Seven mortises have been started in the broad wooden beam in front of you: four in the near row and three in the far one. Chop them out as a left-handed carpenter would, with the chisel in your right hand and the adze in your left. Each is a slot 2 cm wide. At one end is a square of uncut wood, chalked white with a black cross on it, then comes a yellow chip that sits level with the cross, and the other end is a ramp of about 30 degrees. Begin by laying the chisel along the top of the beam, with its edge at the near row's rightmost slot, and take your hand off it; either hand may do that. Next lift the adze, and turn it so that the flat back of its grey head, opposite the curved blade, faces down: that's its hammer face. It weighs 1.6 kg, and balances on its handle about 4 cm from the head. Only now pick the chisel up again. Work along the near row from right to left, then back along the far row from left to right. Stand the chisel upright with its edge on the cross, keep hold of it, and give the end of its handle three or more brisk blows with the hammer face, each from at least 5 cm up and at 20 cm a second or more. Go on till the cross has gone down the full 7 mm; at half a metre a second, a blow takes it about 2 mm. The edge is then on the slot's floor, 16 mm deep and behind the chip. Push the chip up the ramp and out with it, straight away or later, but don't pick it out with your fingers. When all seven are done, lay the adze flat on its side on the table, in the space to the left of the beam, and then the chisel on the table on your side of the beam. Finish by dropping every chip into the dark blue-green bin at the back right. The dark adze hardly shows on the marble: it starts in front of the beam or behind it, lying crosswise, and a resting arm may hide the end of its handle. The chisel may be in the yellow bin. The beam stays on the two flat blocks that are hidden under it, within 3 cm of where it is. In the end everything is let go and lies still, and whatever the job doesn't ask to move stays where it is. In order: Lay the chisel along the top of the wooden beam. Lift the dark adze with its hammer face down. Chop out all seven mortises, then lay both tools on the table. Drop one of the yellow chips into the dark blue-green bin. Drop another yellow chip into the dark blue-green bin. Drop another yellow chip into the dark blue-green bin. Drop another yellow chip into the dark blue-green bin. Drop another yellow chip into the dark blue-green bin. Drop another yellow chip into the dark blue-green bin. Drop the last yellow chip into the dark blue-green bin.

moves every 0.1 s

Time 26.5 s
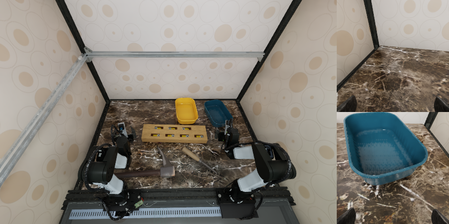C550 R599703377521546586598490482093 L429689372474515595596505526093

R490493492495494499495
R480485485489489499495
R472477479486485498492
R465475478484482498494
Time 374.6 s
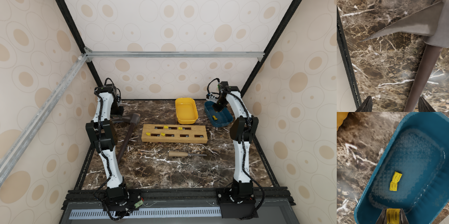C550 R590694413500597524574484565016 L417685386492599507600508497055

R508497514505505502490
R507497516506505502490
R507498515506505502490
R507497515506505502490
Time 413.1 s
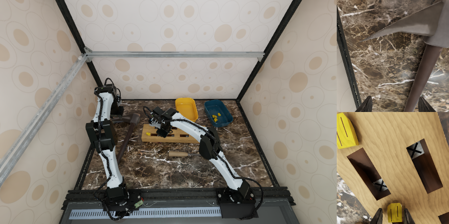C550 R492704368485598513550496586022 L417685386492599507600508497055

R501501499500500500480
R501500499500500500491
R501500500500500500491
R501500500500500500491
hold
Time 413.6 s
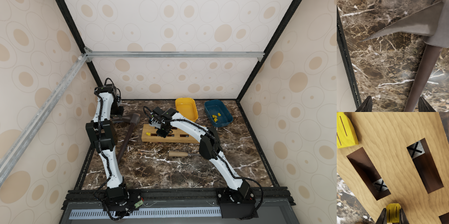C550 R492704368485598513550496586016 L417685386492599507600508497055

hold
hold
hold
R503482501501500501490
R506464503502501502490
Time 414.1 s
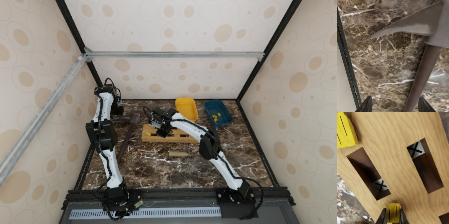C550 R492704368485598513550496586016 L417685386492599507600508497055

R515458508502503502490
R522455515502506502490
R533468519501508501490
R540474521500509500490
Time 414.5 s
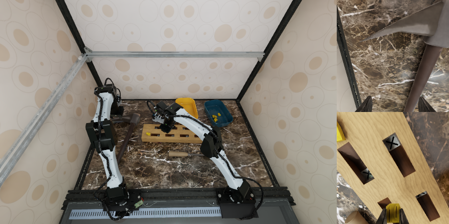C550 R497697372485598514554496584016 L417685386492599507600508497055

R542479520500510500490
R540478520501509501490
R538478519502509501490
R536477520503509502490
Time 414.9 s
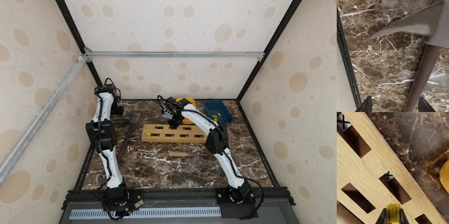C550 R512697380490599513564497577016 L417685386492599507600508497055

R536477521503509502490
R536478522504509503490
R537478522504509503490
R537479521505509503490
